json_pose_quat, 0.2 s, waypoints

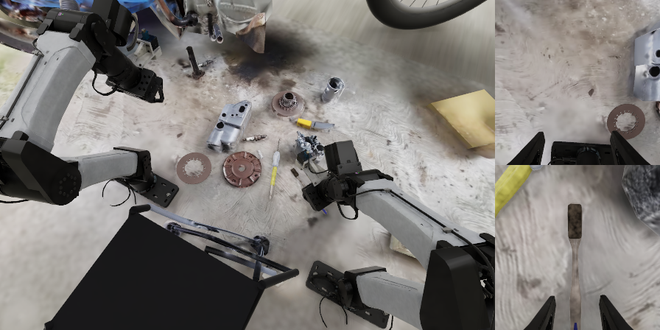R 199 -135 15, 16 27 -95, 87 -50 0, 45. L 178 355 181, 29 2 -96, 9 -100 1, 66. Camera -99 -76 700, 38 19 -91, 47 -88 1
{"right": {"position": [0.199, -0.135, 0.015], "rotation": [0.080, -0.854, -0.496, -0.138], "gripper": 0.045}, "left": {"position": [0.178, 0.355, 0.181], "rotation": [0.001, -0.988, -0.044, -0.147], "gripper": 0.066}}

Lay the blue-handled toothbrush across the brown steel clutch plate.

{"right": {"position": [0.200, -0.136, 0.007], "rotation": [0.076, -0.857, -0.490, -0.138], "gripper": 0.041}, "left": {"position": [0.181, 0.355, 0.182], "rotation": [0.002, -0.987, -0.046, -0.157]}}
